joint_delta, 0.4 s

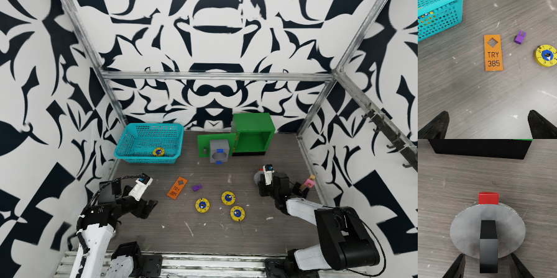R joints 7 88 29 15 -1 -1, 357 -256 47, 70 10 -70, 15 -99 1, 50. L joints 10 47 41 -52 24 34, 217 279 166, 55 -31 -77, -49 -87 0, 89. Camera -60 27 873, 65 0 -76, 2 -100 1

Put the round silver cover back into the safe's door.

R502530522523499503499
